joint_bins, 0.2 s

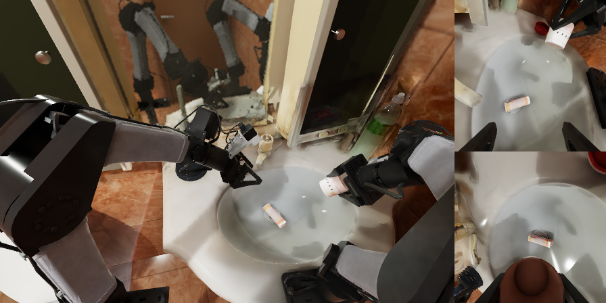R joints -43 67 42 -52 -24 24, 208 -322 97, 43 17 -89, -79 -40 -46, 53. L joints -34 104 59 -6 50 20, 267 -104 100, -11 -85 -52, -93 -10 36, 70. Camera -51 3 557, 66 -8 -75, -11 -99 0

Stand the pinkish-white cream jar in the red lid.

127 122 118 161 153 104 136 129 128 129 127 128 129 193
